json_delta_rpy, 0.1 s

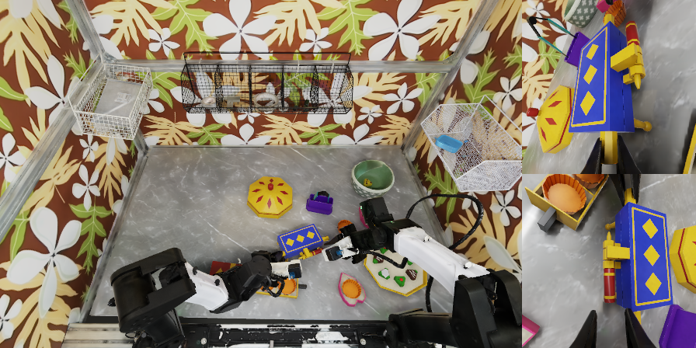R 235 -151 85, 13 63 -77, 85 33 42, 24. L 223 3 61, 68 -57 -45, -67 -24 -70, 14. Camera -117 59 888, 63 0 -78, 0 -100 0

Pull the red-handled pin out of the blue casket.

{"right": {"position": {"x": 0.8, "y": 4.4, "z": -5.9}, "rotation": {"roll": 0.1, "pitch": 0.2, "yaw": 0.0}, "grip": 0.25}, "left": {"grip": 0.00}}
